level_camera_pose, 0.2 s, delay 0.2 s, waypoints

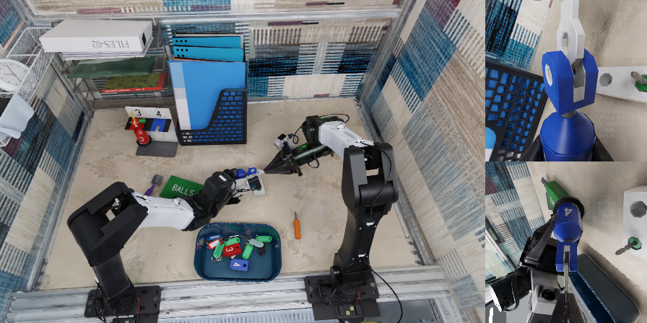R 77 749 477, -88 43 -20, 46 87 -16, 3. L -24 803 485, 37 45 81, 34 74 -57, 40. Camera 889, 0 83 56, 100 0 0
R519687369412543480546587484003 L494701371537545581534574443040

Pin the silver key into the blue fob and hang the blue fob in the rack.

R517689370415548480551584484000 L494702371538546580534574442000
